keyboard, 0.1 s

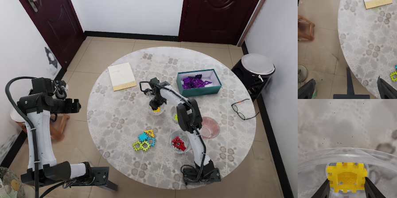R 34 939 570, -13 99 10, 66 1 75, 50. L -397 661 401, 1 88 47, 100 -3 4, 92. Camera 980, -1 83 56, 100 2 0

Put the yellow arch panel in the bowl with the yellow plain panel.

R> a2 r13 w3 i1 j1 z15
